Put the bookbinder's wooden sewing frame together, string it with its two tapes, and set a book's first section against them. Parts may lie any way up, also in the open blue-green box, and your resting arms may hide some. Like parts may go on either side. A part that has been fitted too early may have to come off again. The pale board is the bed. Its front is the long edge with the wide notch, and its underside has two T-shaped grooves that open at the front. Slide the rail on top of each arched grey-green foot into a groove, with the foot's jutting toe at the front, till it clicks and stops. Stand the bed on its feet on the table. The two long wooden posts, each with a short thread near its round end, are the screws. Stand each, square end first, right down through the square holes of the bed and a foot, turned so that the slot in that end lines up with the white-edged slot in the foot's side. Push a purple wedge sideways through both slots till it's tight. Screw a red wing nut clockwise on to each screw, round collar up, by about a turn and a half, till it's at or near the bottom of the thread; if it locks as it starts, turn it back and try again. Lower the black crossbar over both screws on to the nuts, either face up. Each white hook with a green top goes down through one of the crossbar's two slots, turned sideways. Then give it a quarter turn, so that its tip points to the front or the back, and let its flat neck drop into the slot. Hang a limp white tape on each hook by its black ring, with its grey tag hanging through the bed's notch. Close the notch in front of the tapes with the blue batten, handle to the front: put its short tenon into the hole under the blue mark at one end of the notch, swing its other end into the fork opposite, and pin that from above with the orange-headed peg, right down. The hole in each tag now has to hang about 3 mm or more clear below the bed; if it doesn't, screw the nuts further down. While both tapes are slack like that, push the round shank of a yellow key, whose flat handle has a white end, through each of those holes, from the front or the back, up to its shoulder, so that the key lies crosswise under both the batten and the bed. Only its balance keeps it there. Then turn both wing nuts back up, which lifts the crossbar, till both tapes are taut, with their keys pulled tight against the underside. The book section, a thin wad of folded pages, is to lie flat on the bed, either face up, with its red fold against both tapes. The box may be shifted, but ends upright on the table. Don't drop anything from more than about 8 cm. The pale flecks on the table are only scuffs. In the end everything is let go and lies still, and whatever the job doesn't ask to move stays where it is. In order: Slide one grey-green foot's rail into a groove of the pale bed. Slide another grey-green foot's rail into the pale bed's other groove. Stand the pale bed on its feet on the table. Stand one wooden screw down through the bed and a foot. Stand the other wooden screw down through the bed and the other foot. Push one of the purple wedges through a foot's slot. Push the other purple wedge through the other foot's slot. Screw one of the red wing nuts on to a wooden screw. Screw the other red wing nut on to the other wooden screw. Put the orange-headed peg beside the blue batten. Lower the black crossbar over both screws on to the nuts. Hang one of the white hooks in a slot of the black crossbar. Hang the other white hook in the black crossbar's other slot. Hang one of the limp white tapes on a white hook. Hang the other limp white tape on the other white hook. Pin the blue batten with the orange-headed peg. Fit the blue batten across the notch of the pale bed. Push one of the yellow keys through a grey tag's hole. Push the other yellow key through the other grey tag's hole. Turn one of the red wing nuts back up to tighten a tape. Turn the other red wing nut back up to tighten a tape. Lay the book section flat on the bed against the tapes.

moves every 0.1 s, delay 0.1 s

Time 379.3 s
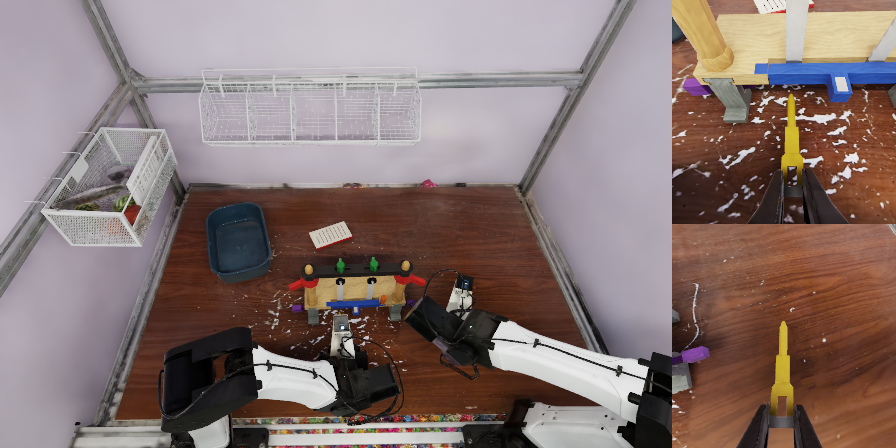C551 R568695340529574561594490467015 L504708334496558582600501504015

L504499507499500499490
L505499505
L506499503
L507499501
L506499500
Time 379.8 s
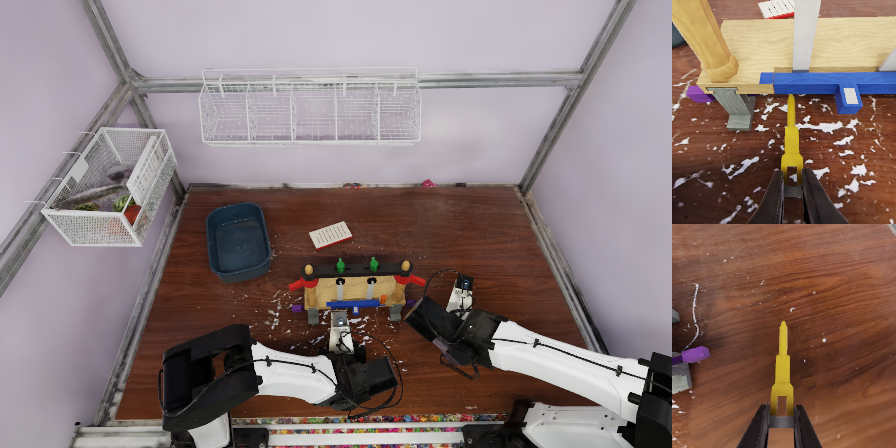C551 R568695340529574561594490467015 L504708336495558582600502505015

L506499500
L506499500
L505499500
L505499500
L504499501
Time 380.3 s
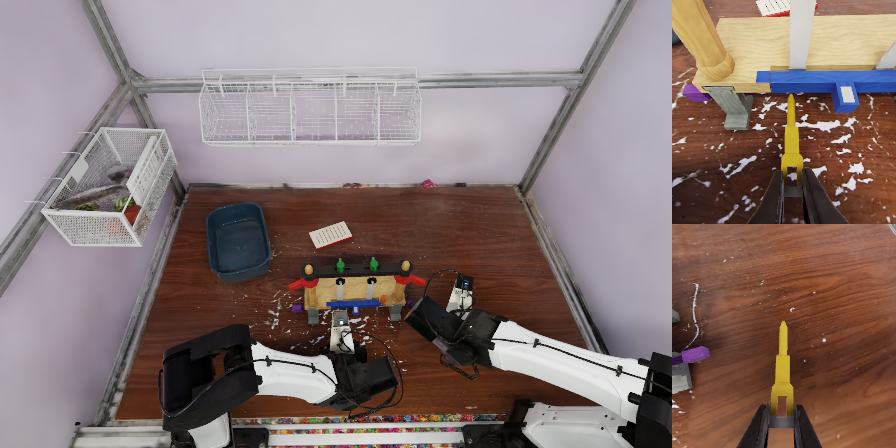C551 R568695340529574561594490467015 L504708335496558581600501504015

L502499500
hold
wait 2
L500501501499500500490
L500502503
L500501503
